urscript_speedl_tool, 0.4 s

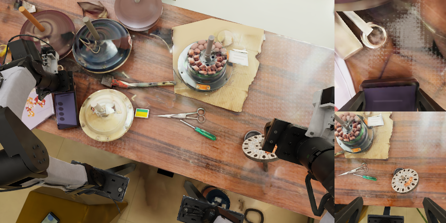R 268 463 43, 11 89 44, 96 2 -29, 92. L -366 734 237, -3 98 19, 99 0 16, 70. Camera 760, 0 98 19, 100 0 0

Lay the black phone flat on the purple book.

speedl(in_tool([0.000, 0.000, 0.000, 0.00, 0.00, 0.00]), a=5) # right
rq_move(0) # right
speedl(in_tool([0.081, -0.222, -0.030, 0.10, 0.02, -0.46]), a=5) # left
rq_move(177) # left
